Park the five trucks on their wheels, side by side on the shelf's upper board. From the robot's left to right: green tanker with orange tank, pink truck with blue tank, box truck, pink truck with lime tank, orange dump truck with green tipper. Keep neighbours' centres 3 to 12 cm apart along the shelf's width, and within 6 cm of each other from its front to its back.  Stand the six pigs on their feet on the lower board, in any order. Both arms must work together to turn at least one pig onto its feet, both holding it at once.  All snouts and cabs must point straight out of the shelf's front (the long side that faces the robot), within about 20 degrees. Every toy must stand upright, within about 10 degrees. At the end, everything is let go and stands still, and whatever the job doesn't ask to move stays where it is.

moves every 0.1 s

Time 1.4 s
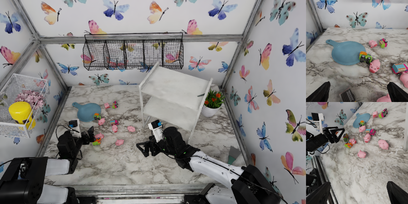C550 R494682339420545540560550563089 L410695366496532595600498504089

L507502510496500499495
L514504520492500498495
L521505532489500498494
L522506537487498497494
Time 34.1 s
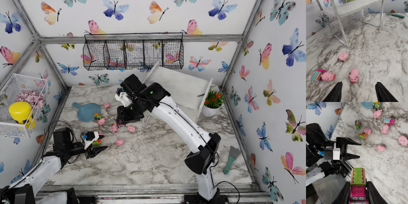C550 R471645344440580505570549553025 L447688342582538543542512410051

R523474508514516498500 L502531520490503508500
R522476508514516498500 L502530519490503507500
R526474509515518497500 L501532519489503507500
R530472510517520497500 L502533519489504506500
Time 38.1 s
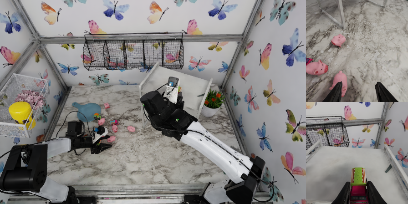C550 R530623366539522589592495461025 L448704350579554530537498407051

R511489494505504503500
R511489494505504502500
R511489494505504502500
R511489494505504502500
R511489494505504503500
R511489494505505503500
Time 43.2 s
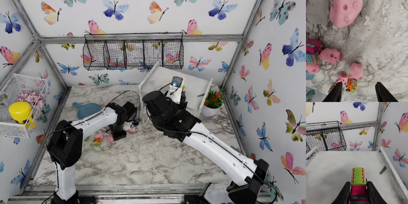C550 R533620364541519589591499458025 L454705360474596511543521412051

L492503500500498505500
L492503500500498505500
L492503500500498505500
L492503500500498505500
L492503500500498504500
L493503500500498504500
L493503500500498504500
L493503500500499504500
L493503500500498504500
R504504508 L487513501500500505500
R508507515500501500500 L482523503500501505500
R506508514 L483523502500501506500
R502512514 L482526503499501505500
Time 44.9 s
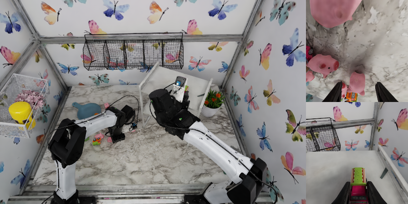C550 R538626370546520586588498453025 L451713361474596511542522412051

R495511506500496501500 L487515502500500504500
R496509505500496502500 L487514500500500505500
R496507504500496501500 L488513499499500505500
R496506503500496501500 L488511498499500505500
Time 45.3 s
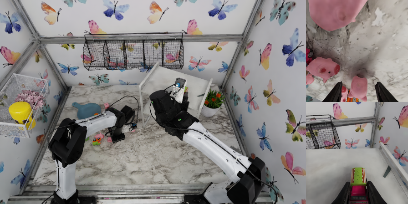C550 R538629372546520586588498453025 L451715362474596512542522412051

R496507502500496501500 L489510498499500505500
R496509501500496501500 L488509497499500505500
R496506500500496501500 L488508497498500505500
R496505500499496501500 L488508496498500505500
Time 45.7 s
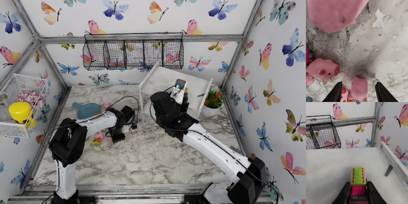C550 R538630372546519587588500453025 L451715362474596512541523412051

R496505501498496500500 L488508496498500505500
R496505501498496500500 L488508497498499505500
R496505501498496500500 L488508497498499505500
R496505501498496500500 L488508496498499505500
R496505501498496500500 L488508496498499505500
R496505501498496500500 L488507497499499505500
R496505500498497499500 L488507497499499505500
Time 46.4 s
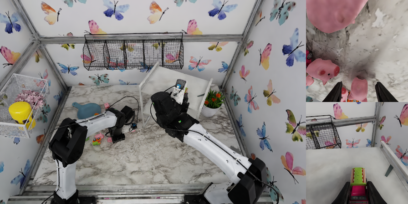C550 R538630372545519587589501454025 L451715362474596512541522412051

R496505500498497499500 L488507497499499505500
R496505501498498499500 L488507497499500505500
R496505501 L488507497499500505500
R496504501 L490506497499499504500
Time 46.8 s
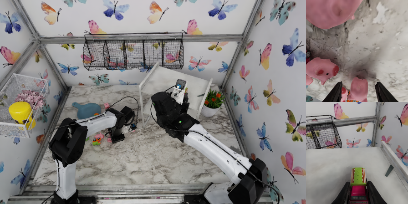C550 R538630372545519587589501455025 L450716362473595512541523412051

R496504501 L492505498499500503500
R496505501 L492505498499500503500
R496504501 L492505498499500503500
R496504501 L492505498499499503500
R496504501 L493505498499500503500
R496505501 L492505498499500503500
R496504501 L493505498499500503500
R497504501 L492505498499499503500
R497504501 L493505498499499503500
R497504501 L493505498499499503500
R497504501 L493505498499500503500
R497504501 L493505498499500503500
R498504501 L492505498499500503500
R498504501 L492506497499499503500
R499504501 L492507497499499503500
R498504501 L492507497499500503500
R498504501 L492506497499500503500
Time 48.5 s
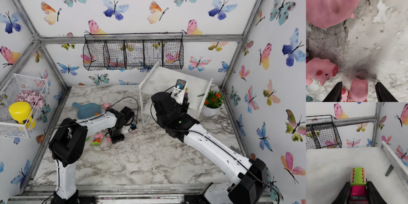C550 R538630372544519587589501455025 L450716362473595512541523412051

R498504501 L492505497499500503500
R499504501 L493505498499499503500
R499504501 L493505498499500503500
R498504501 L493505498499500503500
R498504500 L493505498499500503500
R498504500 L493505498499500503500
R499504501 L493505498499499503500
R499503501 L494504498499499503500
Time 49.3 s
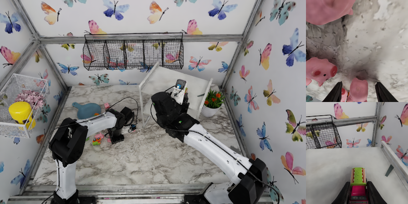C550 R538630372544519587589501455025 L449717362472595511541523412051

R499503501 L495503499
R498504501 L496502499
R499504501 L497501499
R499503501 L497501498
R498504501 L497501499
R498503500 L497501499
R498503500 L497501498
R499504501 L497501498
R499504501 L497501499
R499504501 L497501498
R498504501 L497501498
R498503501 L497501499
R499503501 L497501498
R499503501 L497501498
R499503501 L497501498
R498503500499499499514 L497501499499500501470
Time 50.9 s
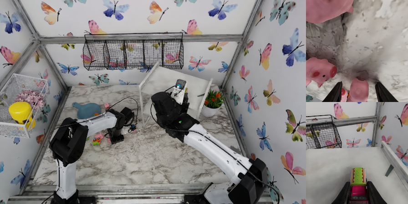C550 R538631372544520588589500455027 L448717362471595511541523412045

R498503500499499499514 L497501499499500501470
R499502500499500499509 L497501498499500501483
L497502498
R503497500 L498501498
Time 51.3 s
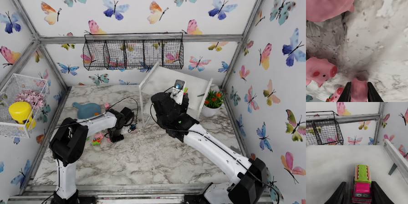C550 R537632372542521588590499457038 L448717362471595511541523412023

R503497500 L498501498
R502498500 L498501498
R502497499 L498501498
R502497500 L498501499
R502497500 L498501499
R502497500 L498501499
R502498500 L498501498
R502498500 L498501498
R502498500 L498501499
R502497499
R502498500
R502497500
R502498500
R501498499
R502497499
R502497500
R503498500
R502498500
R502497500
R502497499
R502497499
R502498499
R502498500
R502498500
R502498500
R502497500
R497486493 L503488499500500500495
R493474486 L505475498500500500495
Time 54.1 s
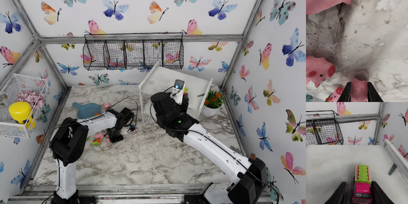C550 R536631372542522588590497458038 L447717361469595509541522411023

R484476478503499499500 L508461498501497499495
R478481471505497499500 L512450499503493497507
R482491472504498499500 L512451499504492496500
R485504477505497499500 L511456496504489495500
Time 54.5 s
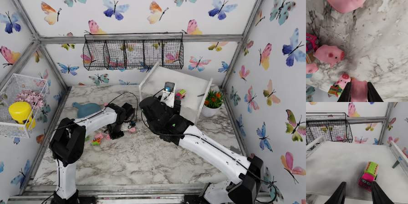C550 R527629365536521591593494465038 L449708362468594508544522413022

R489515482506498500500 L510463494504486494500
R487523485507496500500 L510468494504484493500
R482520487508495502500 L511470494504482492500
R480515488510494503500 L513470495505482492500
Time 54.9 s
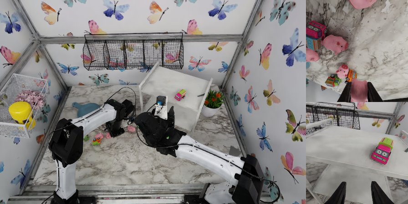C550 R521643361530520593595487473038 L449702361469595505556522420022

R480512488510494505500 L513470496505481492500
R479512488510494505500 L513472496506481492500
R478510488510494506500 L513473495505481492500
R476512488510494505500 L513475495505481492500
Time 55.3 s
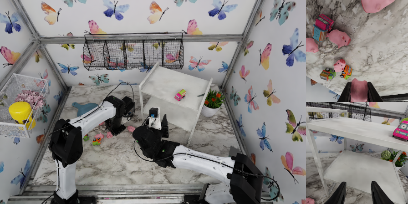C550 R513653357520516597597485482038 L451698360472596502570522432022

R474516489509493504500 L514475495505481491500
R473518489508493503500 L514476496505481491500
R473517489508493504500 L513477495505481491500
R471515488507492505530 L514477496505481492500
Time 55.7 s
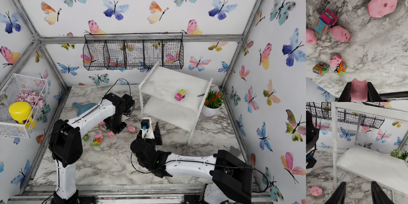C550 R504664353511512599598481492045 L453694359476597500581520445022

R470515487507491505530 L513478496505481492500
R469515487507490505517 L514478497506481492500
R468514487507489504500 L514480496505481491500
R466513486506488504500 L514481496505480491500
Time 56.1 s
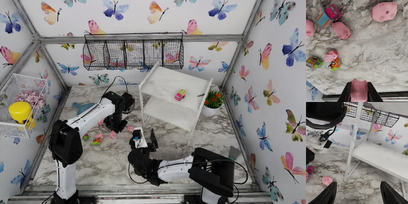C550 R495674349500509600597476502068 L455692358480598498590518460022

R465511486506487505500 L514480497506480491500
R464511485506487505500 L514480497506481491500
R464512485506487504500 L514480497506481491500
R464511484506487503500 L514480497507481491500
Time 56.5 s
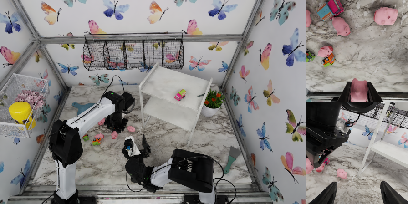C550 R484684344488507599595472514068 L456692357484599496596515476022

R473501489505490505500 L512479498507486492500
R474495490505491507500 L512480499507487492500
R475492491504492508500 L512482499506487492500
R474495490504491507500 L512483500506487492500
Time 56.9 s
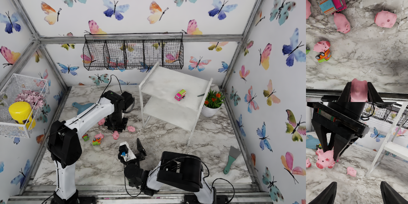C550 R477687341479505598593470521068 L457691357487599496599513489022

R477498490503492505500 L512484500506488493500
R481497492503493505500 L512484500506490493500
R485493494503495506500 L511484501507492493500
R489491496502496506500 L513484500507488492500
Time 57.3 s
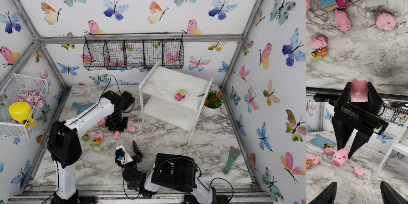C550 R473690339474504596591468526068 L458691357489599496599511498022

R492489497502498506500 L515485499508482490500
R494488497502498507500 L516488497507477490500
R494488498502499507500 L517490497507475489500
R495490497501499506500 L517490498507476489500
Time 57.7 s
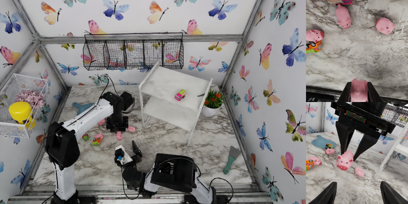C550 R472690339473504596591469527068 L460691355494600498598506517022

R495491497501499506500 L516490498507477490500
R496491497501499505500 L514488500507484491500
R496491498501499505500 L512487501506490493500
R496491498501499505500 L509487501506494494500
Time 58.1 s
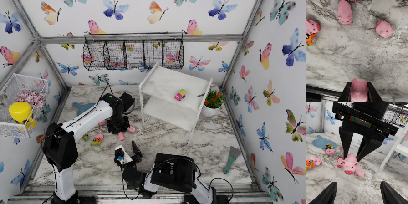C550 R472690339473503596591469527068 L462692355497600500595503531022

R496491498501499505500 L508487501505496495500
R496491498501499505500 L507487500505498495500
R496491498501499505500 L507486500504499495500
R496491498501499505500 L507487500504499495500
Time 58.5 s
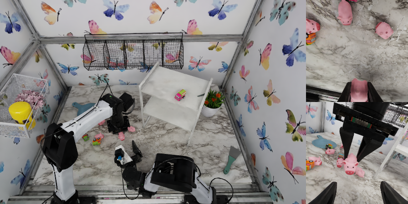C550 R472690339473503596591469527068 L462692355498600500594502533022

R496491498501499506500 L507486500504499495500
R496491498501499505500 L507486500504499496500
R497493498501499505500 L507486500504499496500
R498494498501499504500 L507486500505499496500
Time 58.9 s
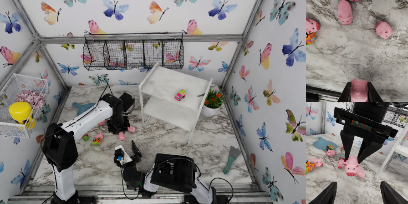C550 R472689339472503596592471527068 L462692355498600500594502533022

R498494498501499503500 L507486500504499496500
R498495499 L507486500504499496500
R498496499 L506486500505499496500
R498496499 L506486500505499496500
R499496499 L506486500504499496500
R499496499 L506486500504500496500
R499496499 L506486500504500496500
R499496499 L506486500505500496500
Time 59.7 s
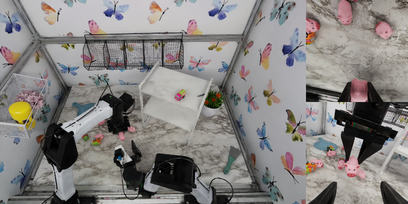C550 R472688339472502596592471528068 L462692355498600500594502533022

R499496499 L506486500504500496500
R499497499 L506486500504500496500
R499497499 L506486500504500496500
R499498499 L506486500504500496500
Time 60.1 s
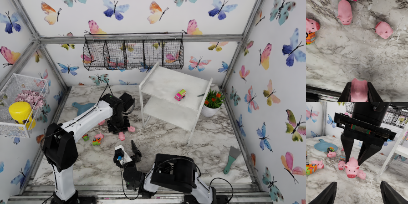C550 R471688339472501596592472528068 L462692355498600500594502533022

L506486500504500496500
L506487500504499496500
L505490501503499497500
L504495502502499498500
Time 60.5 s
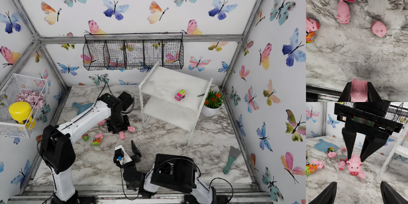C550 R471688339471501596592472528068 L463688355500600503594499533022

L503499502
L503499502
L503499502
R496501506497500504500 L499504503500500500500
R493503512493499507500 L496509503498500502500
R491504519492499507500 L496509503498500502500
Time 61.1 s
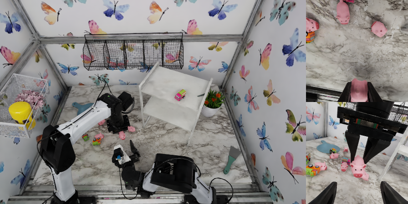C550 R469688339470502595592477530068 L463688355501600503594498533022

R493506522493499505500 L497509502498501502500
R496503522495500504500 L497509502498500502500
R497502519496500503500 L497509502498501502500
R497503515497500501500 L497509502498501502500
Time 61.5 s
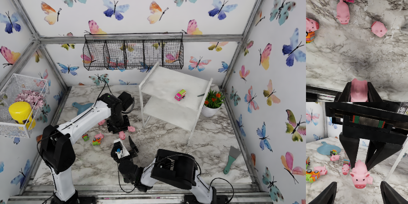C550 R467688345469505595593482531068 L463688355501600503594498533022

R498504513 L497509501498500502500
R499505513 L497509502498501502500
R501506510 L497509502498501502500
R501507510 L497509502498500502500
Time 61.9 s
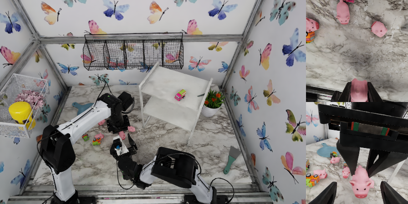C550 R466687347469505595593483532068 L463688355501600503594498533022

R501509511 L497509502498500502500
R500508512 L497509502498500502500
R501509510 L497509502498501502500
R502510507 L497509502498501502500
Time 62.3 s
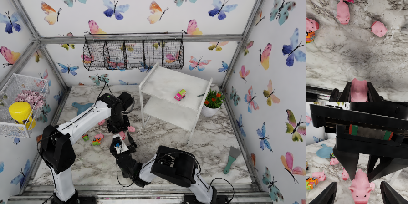C550 R465686349469505595593483532068 L463688355501600503594498533022

R503510505 L497508501498501502500
R503510505 L497508502498500502500
R503509504 L497508502498500502500
R502507503 L497508502498500502500
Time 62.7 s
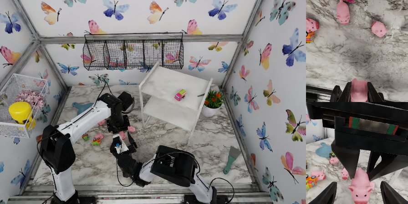C550 R465687350469506595593482532068 L463688355501600503594498533022

R502506503 L497508501498500502500
R502506503 L497509501498500502500
R502505503 L497507501
R502505503 L497506501
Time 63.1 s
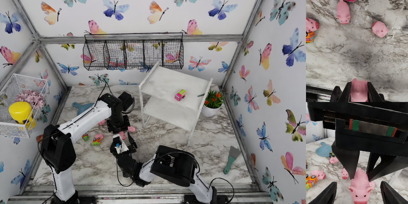C550 R465688350469506595593482532068 L463689355500600502594499534022

R502504503 L497506501
R502503503 L498506501
R502503502 L498505501
R502503502 L498506501
R502503502 L498506501
R502503502 L498505501
R502503502 L498505501
R502503502 L498505501
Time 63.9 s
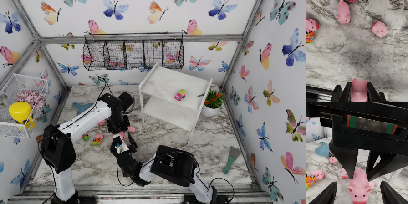C550 R465688350469506595593482531068 L463689355500600502594499534022

R501502501 L498506501
L498506501
L498505501
L498503501
